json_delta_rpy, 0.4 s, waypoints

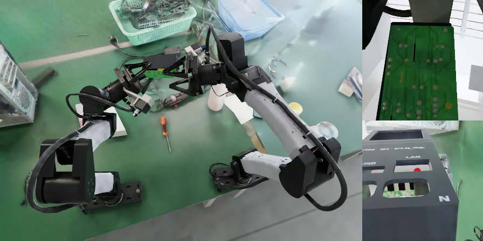R 231 -10 331, 21 94 -27, 0 -27 -96, 65. L 280 46 325, 36 -90 25, 4 -25 -97, 41. Camera -197 41 865, 47 -10 -88, -16 -99 2

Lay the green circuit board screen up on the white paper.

{"right": {"position": {"x": 1.2, "y": 0.1, "z": 8.1}, "rotation": {"roll": 0.8, "pitch": -1.6, "yaw": 1.0}}, "left": {"position": {"x": -0.2, "y": -0.1, "z": -0.1}, "grip": 0.30}}
